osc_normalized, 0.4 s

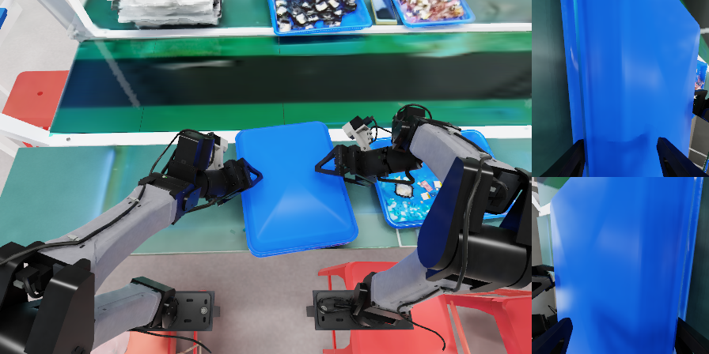R 299 -161 78, 15 72 -68, 10 -69 -71, 91. L 274 37 74, 34 -63 -70, 12 -70 70, 66. Camera -5 1 704, 42 -1 -91, -1 -100 1

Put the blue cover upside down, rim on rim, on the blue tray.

[-0.002, 0.001, 0.002, 0.000, 0.000, 0.000, -0.99, -0.005, -0.001, -0.007, 0.000, -0.002, -0.004, -1.00]
